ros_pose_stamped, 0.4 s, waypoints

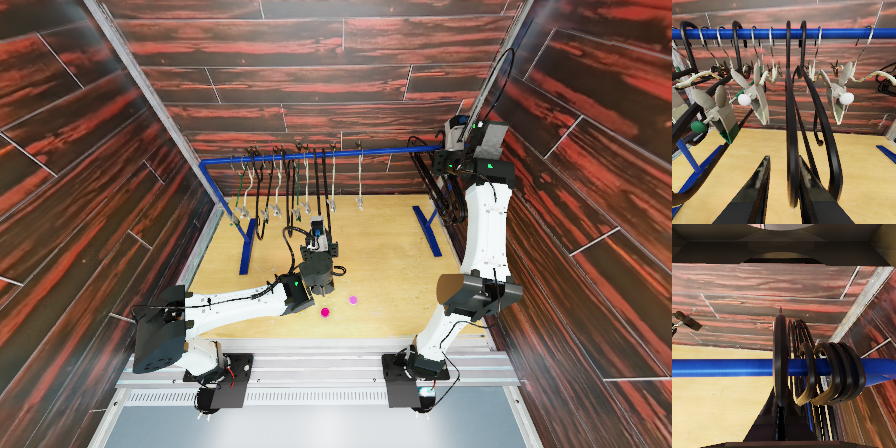R 510 -376 421, 90 8 -43, 9 -100 2, 4. L 327 -9 302, 99 11 0, 11 -99 0, 26. Camera -47 -63 796, 62 0 -79, -1 -100 0
right_pose: {position: {x: 0.5103, y: -0.3764, z: 0.4211}, orientation: {x: -0.845, y: -0.045, z: -0.533, w: 0.018}}
right_gripper: {position: 0.0039}
left_pose: {position: {x: 0.3268, y: -0.0090, z: 0.3023}, orientation: {x: -0.707, y: -0.040, z: -0.705, w: 0.037}}
left_gripper: {position: 0.0261}

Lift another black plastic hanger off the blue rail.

right_pose: {position: {x: 0.5085, y: -0.3798, z: 0.3880}, orientation: {x: -0.869, y: -0.035, z: -0.494, w: 0.017}}
right_gripper: {position: 0.0000}
left_pose: {position: {x: 0.3292, y: -0.0145, z: 0.2972}, orientation: {x: -0.710, y: -0.032, z: -0.702, w: 0.042}}
left_gripper: {position: 0.0000}
